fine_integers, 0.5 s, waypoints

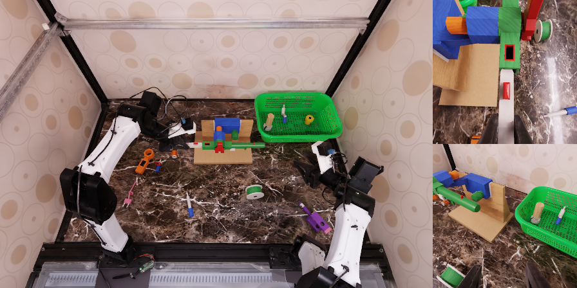R 273 -305 235, 77 53 -36, 56 -83 -2, 43. L 345 97 215, 2 -69 -72, -100 -3 -1, 14. Camera -89 -15 912, 53 0 -85, 0 -100 0
27258,-30459,23459,-22417,-6690,-15285,4291,34542,9655,21544,17976,-17569,7349,1382

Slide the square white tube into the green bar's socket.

27254,-30444,23485,-22391,-6701,-15292,4375,34383,9483,21542,17890,-17575,7458,0
